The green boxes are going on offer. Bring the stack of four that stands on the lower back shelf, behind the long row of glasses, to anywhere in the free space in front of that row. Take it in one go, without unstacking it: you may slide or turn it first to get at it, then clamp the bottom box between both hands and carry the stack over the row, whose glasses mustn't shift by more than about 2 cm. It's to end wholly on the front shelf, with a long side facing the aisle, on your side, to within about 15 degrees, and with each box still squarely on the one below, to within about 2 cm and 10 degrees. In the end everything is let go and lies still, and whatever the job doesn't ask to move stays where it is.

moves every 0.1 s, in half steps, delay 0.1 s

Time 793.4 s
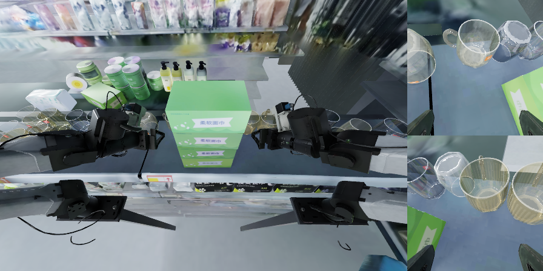C554 R559609337467562571594520526092 L452607336536563569593479471091

R515466521509508502500 L475474522509488503500
R513478515506506500500 L482484516507492504500
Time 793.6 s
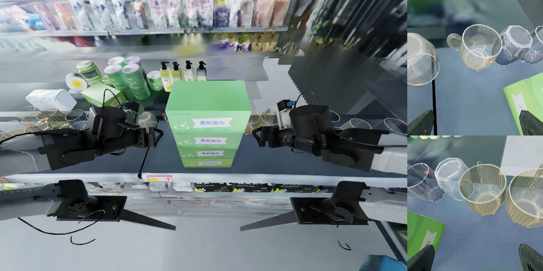C554 R559606338467560573595521525092 L451606337535562571594479473091

R509492508503504497500 L486492510505494503500
R506498505 L491498505
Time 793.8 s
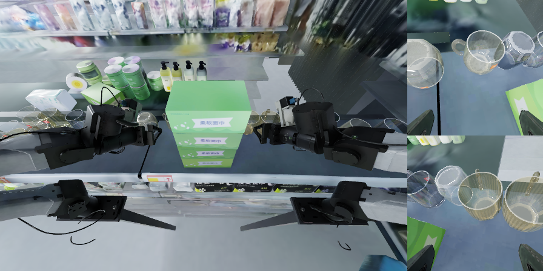C554 R560604339468559574595520524092 L449604338533561572595480474091

L497500503
hold
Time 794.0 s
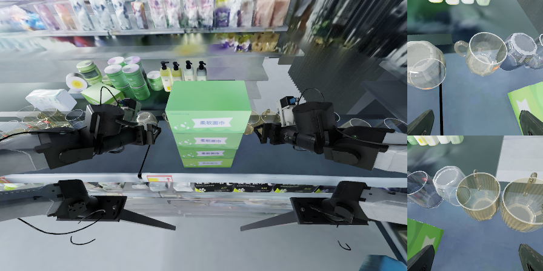C554 R561604339469559575595519524092 L449604338532560573595481475091

hold
hold
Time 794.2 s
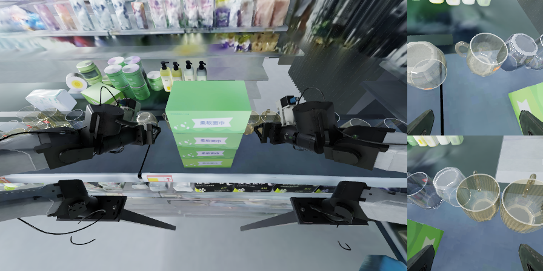C554 R561604340469559575595519524092 L449604338531560573595481475091

hold
hold
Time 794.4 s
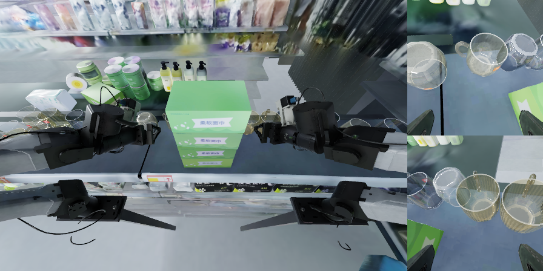C554 R561604340470559575595519524092 L449604338531560573595481475091

hold
hold
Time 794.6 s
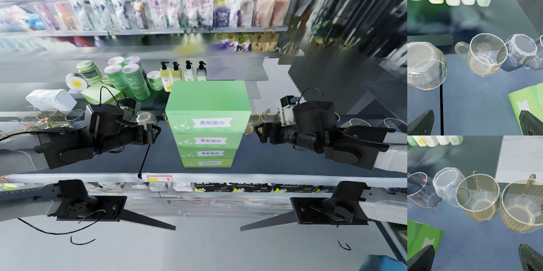C554 R561604340470559575595519524092 L449604339531560574595481475091

hold
hold
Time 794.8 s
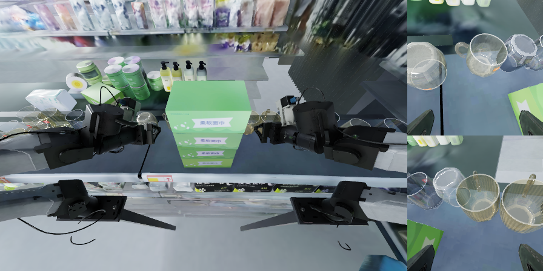C554 R561604340470559575595519524092 L449604339531560574595481475091

hold
hold
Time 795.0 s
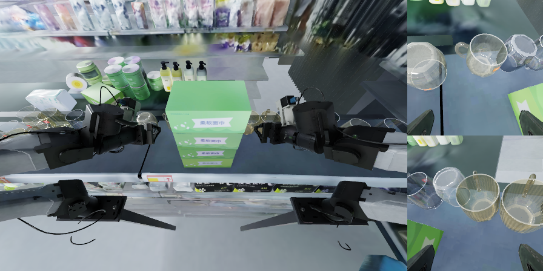C554 R561604340470559575595519524092 L449604339531560574595481475091

hold
hold
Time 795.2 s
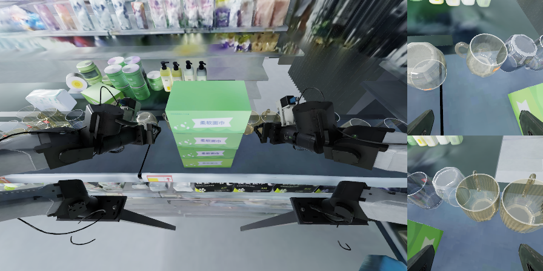C554 R561604340470559575595519524092 L449604339531560574595481475091

done
